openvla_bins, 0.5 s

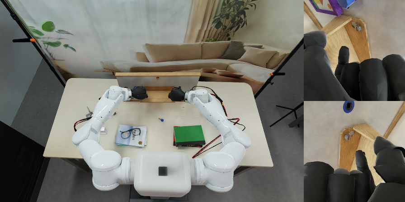R 161 -49 1303, -1 11 99, 90 43 -4, 25, tips -6 -136 191, -5 -167 189, -20 -127 109, -5 -129 101, 11 -124 92. L -77 -50 1307, 6 12 99, 91 -42 0, 26, tips -25 119 190, -26 155 185, -34 122 110, -15 126 104, -3 128 97. Camera 1277, -2 -52 -85

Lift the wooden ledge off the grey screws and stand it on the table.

128 135 145 126 127 127 63 128 128 128 128 128 128 128 128 128 128 128 128 128 128 128 127 133 145 128 128 128 68 128 128 128 128 128 128 128 128 128 128 128 128 128 128 128
